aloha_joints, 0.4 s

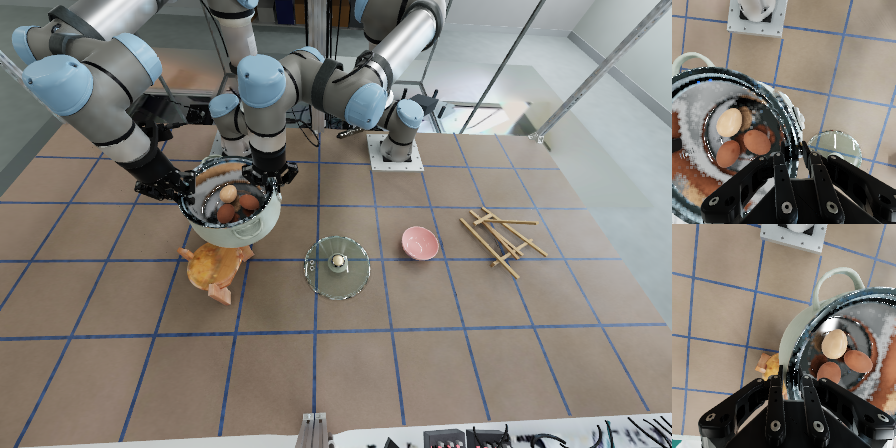R joints 75 -91 97 -94 -85 -206, 499 -344 286, -2 9 -100, -20 98 10, 24. L joints -124 -111 -73 -84 84 -226, 453 -125 285, -5 -11 -99, -21 97 -10, 30. Camera 870 11 807, -50 6 -86, 3 100 6
[-2.161, -1.932, -1.279, -1.467, 1.466, -3.949, 0.34, 1.302, -1.592, 1.692, -1.639, -1.484, -3.602, 0.27]

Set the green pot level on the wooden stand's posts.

[-2.249, -2.047, -1.140, -1.423, 1.509, -4.580, 0.00, 1.350, -1.275, 1.329, -1.561, -1.518, -4.097, 0.00]
